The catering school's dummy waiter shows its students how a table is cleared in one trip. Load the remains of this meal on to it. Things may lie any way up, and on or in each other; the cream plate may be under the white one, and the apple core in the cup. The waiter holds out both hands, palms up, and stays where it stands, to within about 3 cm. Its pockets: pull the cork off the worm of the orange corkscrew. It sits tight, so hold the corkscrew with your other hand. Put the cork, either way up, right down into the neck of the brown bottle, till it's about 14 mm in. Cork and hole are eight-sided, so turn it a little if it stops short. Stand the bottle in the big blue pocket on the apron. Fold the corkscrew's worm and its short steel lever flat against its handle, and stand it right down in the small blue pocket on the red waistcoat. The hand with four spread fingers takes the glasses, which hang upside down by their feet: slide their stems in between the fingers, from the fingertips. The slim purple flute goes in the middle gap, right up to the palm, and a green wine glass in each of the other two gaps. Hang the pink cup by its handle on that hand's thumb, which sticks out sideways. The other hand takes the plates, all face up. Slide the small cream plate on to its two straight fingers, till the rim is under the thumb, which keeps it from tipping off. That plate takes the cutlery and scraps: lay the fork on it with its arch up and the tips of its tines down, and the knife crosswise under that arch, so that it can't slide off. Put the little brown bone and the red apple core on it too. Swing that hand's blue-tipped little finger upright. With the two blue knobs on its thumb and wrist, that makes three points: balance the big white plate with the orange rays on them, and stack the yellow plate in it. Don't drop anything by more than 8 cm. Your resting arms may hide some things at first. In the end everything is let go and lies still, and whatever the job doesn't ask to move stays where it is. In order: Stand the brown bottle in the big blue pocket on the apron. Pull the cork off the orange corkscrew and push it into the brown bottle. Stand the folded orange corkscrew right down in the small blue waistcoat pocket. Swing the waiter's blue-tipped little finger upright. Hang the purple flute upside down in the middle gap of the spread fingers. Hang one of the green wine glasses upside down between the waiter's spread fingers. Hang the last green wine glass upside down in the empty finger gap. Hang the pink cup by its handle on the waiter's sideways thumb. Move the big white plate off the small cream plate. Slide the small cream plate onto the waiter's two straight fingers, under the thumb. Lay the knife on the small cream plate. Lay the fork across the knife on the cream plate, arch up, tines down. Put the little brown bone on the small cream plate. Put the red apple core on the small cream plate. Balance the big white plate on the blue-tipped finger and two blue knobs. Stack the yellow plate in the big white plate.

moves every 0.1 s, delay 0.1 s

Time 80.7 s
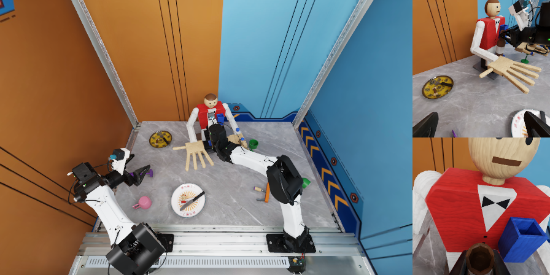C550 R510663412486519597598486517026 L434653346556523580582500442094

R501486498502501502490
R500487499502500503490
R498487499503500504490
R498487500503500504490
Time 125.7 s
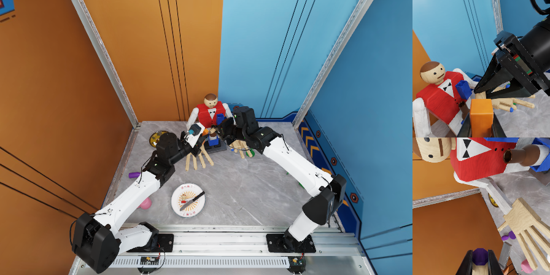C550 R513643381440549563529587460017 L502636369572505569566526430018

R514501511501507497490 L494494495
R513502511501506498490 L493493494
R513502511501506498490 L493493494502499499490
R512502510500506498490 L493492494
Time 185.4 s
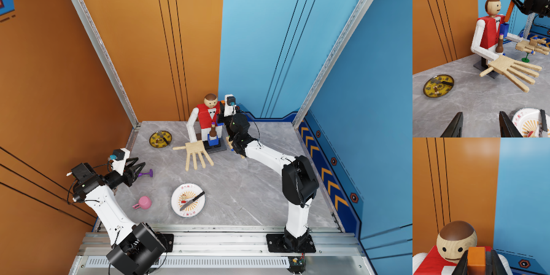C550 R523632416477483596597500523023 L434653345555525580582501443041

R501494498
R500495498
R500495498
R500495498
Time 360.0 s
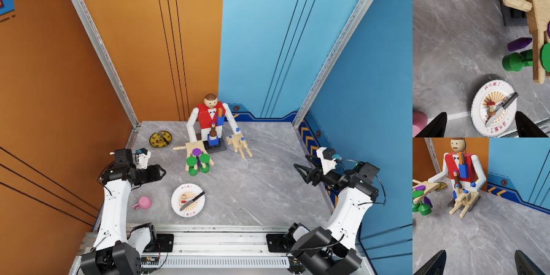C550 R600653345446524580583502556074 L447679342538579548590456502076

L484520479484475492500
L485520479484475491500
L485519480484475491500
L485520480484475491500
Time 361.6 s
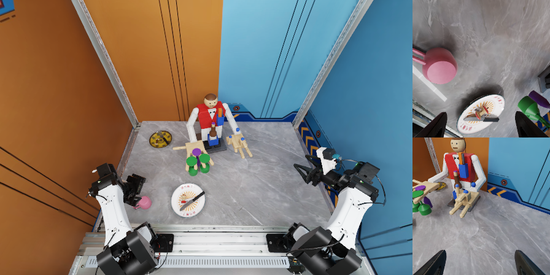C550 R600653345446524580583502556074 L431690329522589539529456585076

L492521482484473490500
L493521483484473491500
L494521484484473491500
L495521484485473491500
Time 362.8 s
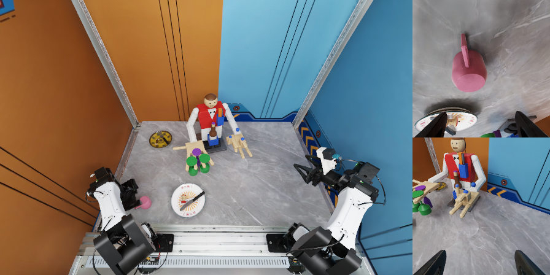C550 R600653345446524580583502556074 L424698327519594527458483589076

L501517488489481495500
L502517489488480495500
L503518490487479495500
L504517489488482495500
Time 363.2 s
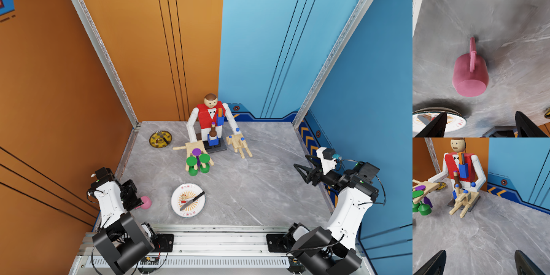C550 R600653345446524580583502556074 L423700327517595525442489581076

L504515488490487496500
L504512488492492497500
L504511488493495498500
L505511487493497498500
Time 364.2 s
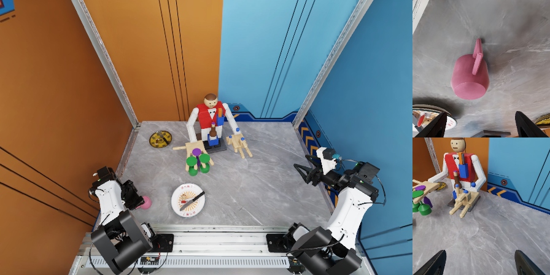C550 R600653345446524580583502556074 L423702328517596523433494574076

L505509488494499498500
L504506491495499499500
L503503494497500499500
L502502496
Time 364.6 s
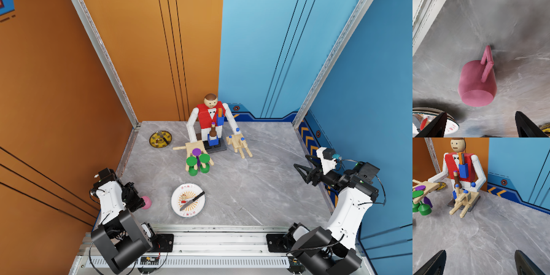C550 R600653345446524580583502556074 L423704325517597520432497573076

L502501496
L503501496
L503501497
L502501497
L502501497
L502501497
L502501497
L502501497
L502501497
L502501498
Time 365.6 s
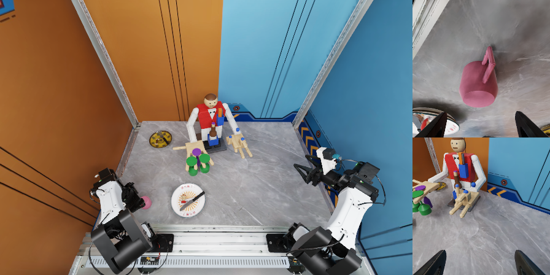C550 R600653345446524580583502556074 L424704325518597519432498573076

L501501498
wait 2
L501511501
L502520504
L501520505
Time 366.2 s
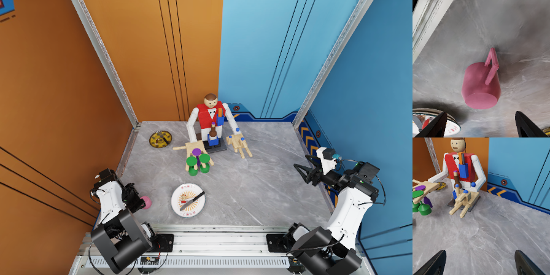C550 R600653345446524580583502556074 L424706324519597517432500573076

L498517509
L496513511504499503500
L497513511503500503500
L498509509503500502500
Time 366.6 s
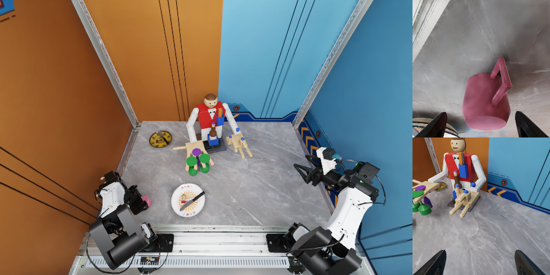C550 R600653345446524580583502556074 L426712324520597515432502574076

L497507509503499502500
L497506508503499502500
L498508507
L499508507
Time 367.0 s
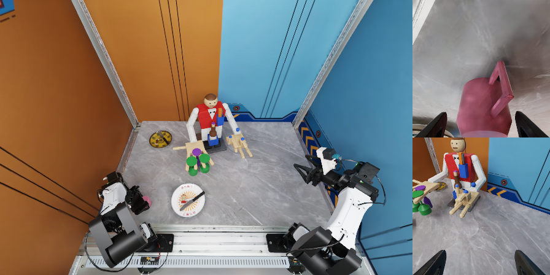C550 R600653345446524580583502556074 L426715325519597516433501574076

L499509507
L498507507
L498504506502499501460
L497501506502499502460
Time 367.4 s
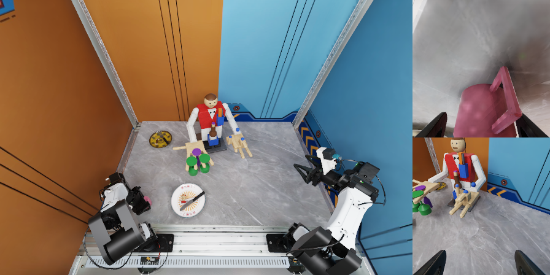C550 R600653345446524580583502556074 L426717326519597516433501574066

L498500505502499501460
L498500505502500501460
L498500505502500501460
L498500505502500501460
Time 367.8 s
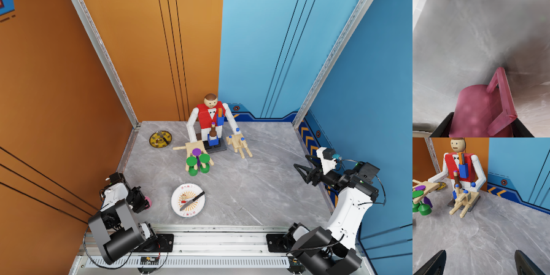C550 R600653345446524580583502556074 L426718326519597516432501574056

L498500505
L498500505
L498500505
L498500505
L498500504
L498500504
L498500504
L498500504
L498500504
L498500504
L498487503
L499474502
L498465507503505503490
L500460508503510504490
L503466507502516505490
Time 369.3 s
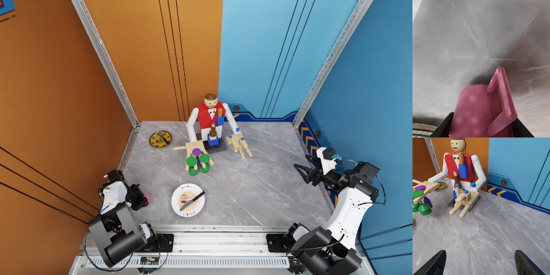C550 R600653345446524580583502556074 L425712329517597519434497575056

L505472504501520505490
L505476505502523506490
L504477507503525507490
L503477509503526508490
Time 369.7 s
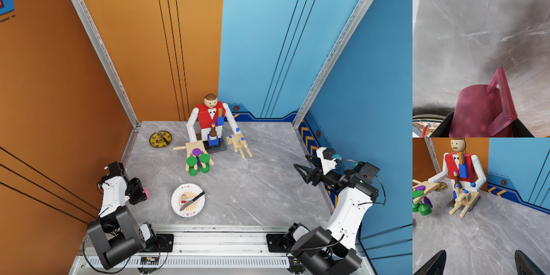C550 R600653345446524580583502556074 L426705333515597520449490585056

L502477510503526509490
L502479512503526509490
L502480512502526509490
L502481513502526509490
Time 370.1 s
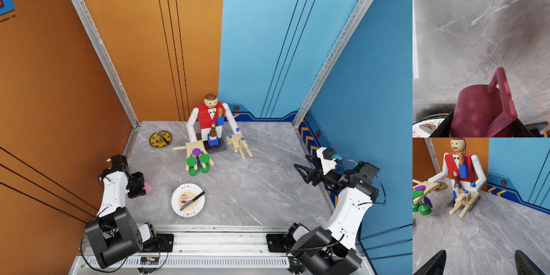C550 R600653345446524580583502556074 L428699337513597521473483595056

L501481514503526509490
L502481515503526509490
L502481515503526509490
L503481517504526509490
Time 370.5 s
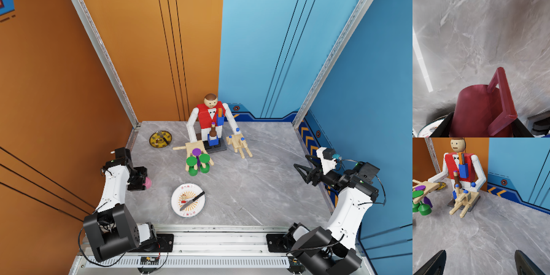C550 R600653345446524580583502556074 L429695342511597522499478598056

L503482518504526509490
L504482518504526509490
L504483520504526509490
L505483520504526509490
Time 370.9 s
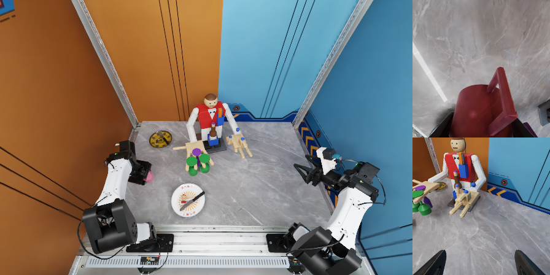C550 R600653345446524580583502556074 L431692348509597523524475594056

L506483521504526509490
L507483521504527509490
L508484521505527509490
L509485521505527509490
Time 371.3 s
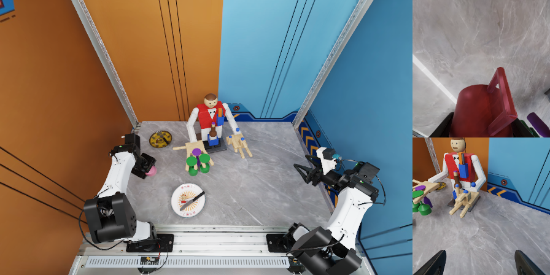C550 R600653345446524580583502556074 L434689355509596525549474583056

L510486521505526509490
L511486522505526509490
L511486522505526508490
L512487522505527508490
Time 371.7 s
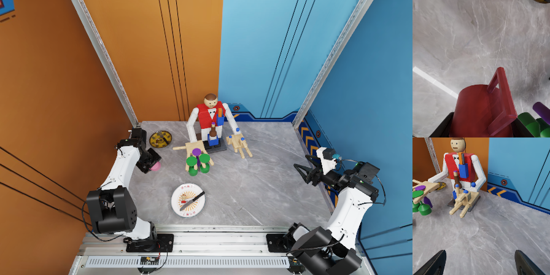C550 R600653345446524580583502556074 L439687361509596526570476567056

L513488521505527508490
L516490520505527508490
L517491519505526508490
L511491514505520506490
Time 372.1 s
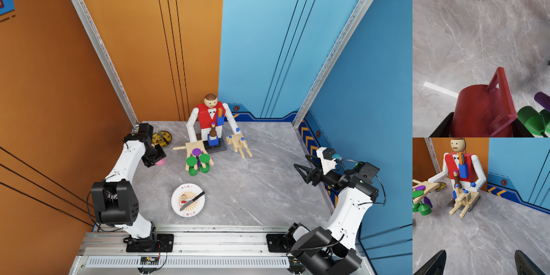C550 R600653345446524580583502556074 L444686366510596526586478546056

L510492511504512504490
L509492509504507503490
L511492510504504502490
L510492510504503502490
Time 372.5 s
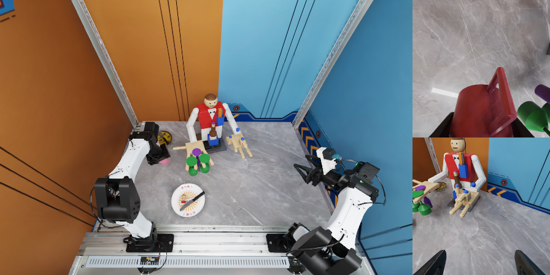C550 R600653345446524580583502556074 L448687368511596525592481534056

L507491511504501501490
L506491511504500501490
L506491511504500501490
L507491510503500501490
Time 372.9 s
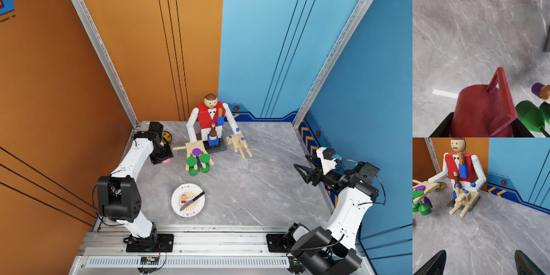C550 R600653345446524580583502556074 L452687369511596525593481532056

L505491509503499500490
L502491508503499500490
L499491507503499500490
L498491507503499501490
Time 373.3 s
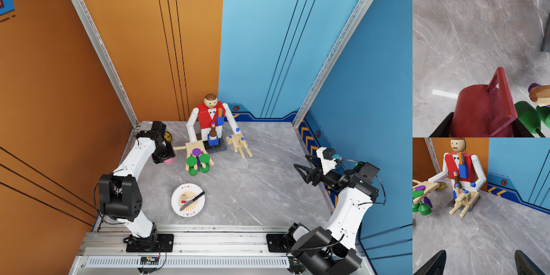C550 R600653345446524580583502556074 L454688369511596525593481531056

L498491507503499501490
L499491507503499501490
L499491507503500500490
L499491506503500500490
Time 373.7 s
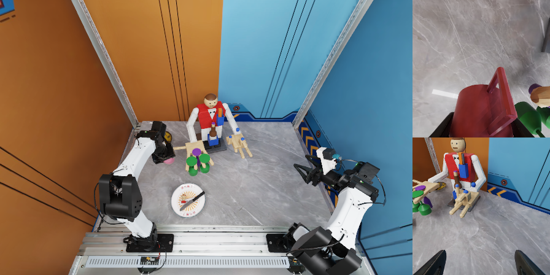C550 R600653345446524580583502556074 L453688369510596525593482532056

L499490506503500500490
L499490506504500500490
L499490507504500500490
L499490507504500500490
L499491506503500500490
L499491505503500500490
L499491505
L499491505
L499491505
L499491505503500500490
L499491505
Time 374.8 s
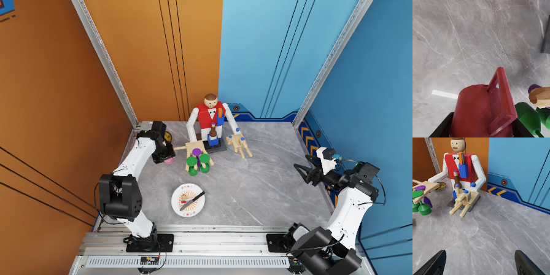C550 R600653345446524580583502556074 L453687370510596526593481532056

L499493504
L499495502
L498497501
L498497501
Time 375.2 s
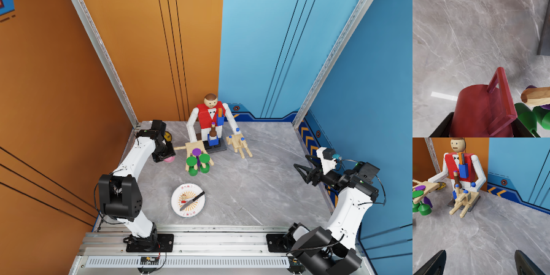C550 R600653345446524580583502556074 L454686371510596528593481532056

L498498500
L499498500
L499498500
L502499501501499500490
L505500502
L508501503502498501490
L509501503502498501490
L508502503502497501490
L507504502502497500490
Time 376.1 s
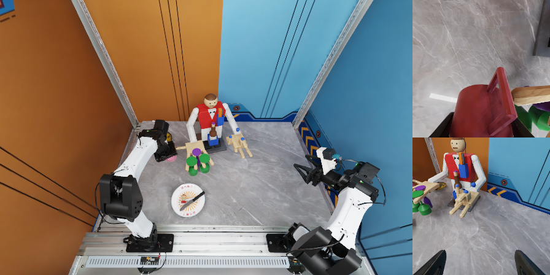C550 R600653345446524580583502556074 L456686372510595530593480532056

L505505501502497500490
L503505500
L500505498
L499503498
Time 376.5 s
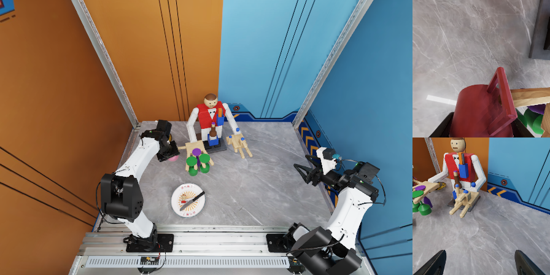C550 R600653345446524580583502556074 L458686373510594532592479533056

L498503497
L499504497
L499504496
L499504496
L499504496
L499504496
L499504496
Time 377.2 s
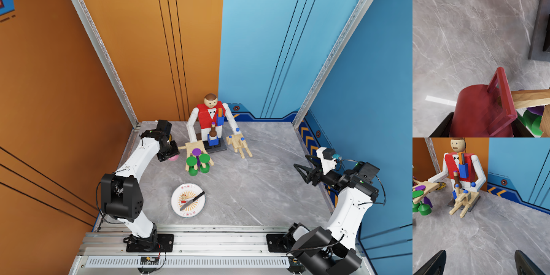C550 R600653345446524580583502556074 L458686373510594532592479533056

L499502497
L499499498
L499498500
L499498500
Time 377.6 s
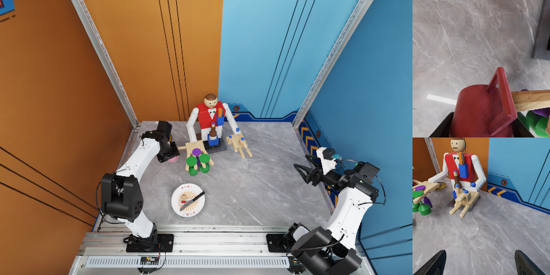C550 R600653345446524580583502556074 L458687372509595531592480534056

L500498499
L500498499
L499498499
L499497499
L499497499
L499497499
L499497499
L499497499
L500497499
L500498499
L500498499
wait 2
L503500500
L505500501500502499490
L506500501
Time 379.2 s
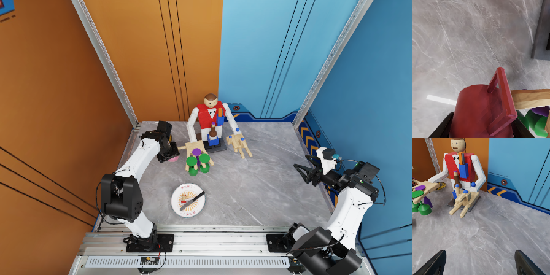C550 R600653345446524580583502556074 L458687372509594531592480534056

L508500502
L510501503501502498490
L510501504501502498490
L510502505501502497490
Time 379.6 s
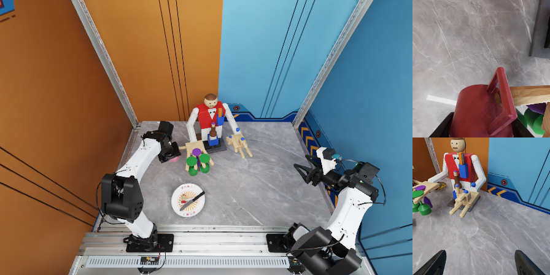C550 R600653345446524580583502556074 L460687372510594532593480532056

L510503504501503497490
L510503504500503497490
L511504503500503497490
L512505503500503496490
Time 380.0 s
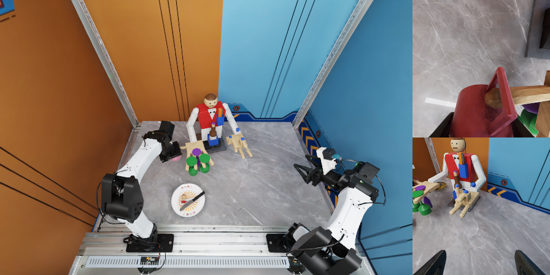C550 R600653345446524580583502556074 L462687373511594533593478530056

L512505504500503497490
L512506504499503497490
L513506504499503497490
L511506504499502497490
